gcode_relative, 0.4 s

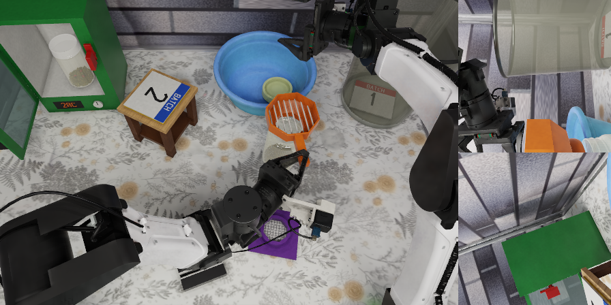R 568 -127 261, 54 79 -27, -36 -7 -93, 86. L 284 -147 180, 73 -68 3, 2 -3 -100, 15. Camera -3 -2 709, 49 -2 -87, 0 -100 2

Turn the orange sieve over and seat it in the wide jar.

T1 G91 G1 X0.0 Y0.0 Z0.0 A0.0 B0.0 C0.0 S86.1
T2 G91 G1 X-0.3 Y-0.1 Z0.0 A0.0 B0.0 C0.0 S0.0
